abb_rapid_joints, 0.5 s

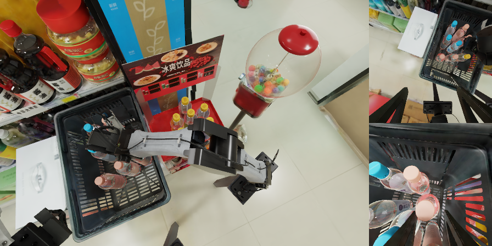R joints 40 129 97 -28 30 39, 467 48 186, 66 -11 -74, -14 -99 2, 50. L joints 13 78 97 -83 5 11, 276 280 424, 44 2 -90, 3 -100 0, 92. Camera 140 3 830, 28 -24 -93, -66 -75 0
T_ROB_R: MoveAbsJ [39.5,129.3,97.4,-28.0,30.4,39.1], vmax, fine, tool0;
T_ROB_R: g_MoveTo 49.7;
T_ROB_L: MoveAbsJ [13.5,77.6,96.7,-83.4,5.1,10.6], vmax, fine, tool0;
T_ROB_L: g_MoveTo 92.2;

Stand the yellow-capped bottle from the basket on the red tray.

T_ROB_R: MoveAbsJ [38.7,112.1,89.8,-32.8,27.1,33.1], vmax, fine, tool0;
T_ROB_R: g_MoveTo 50.4;
T_ROB_L: MoveAbsJ [7.9,74.4,87.5,-76.3,5.4,10.1], vmax, fine, tool0;
T_ROB_L: g_MoveTo 50.2;
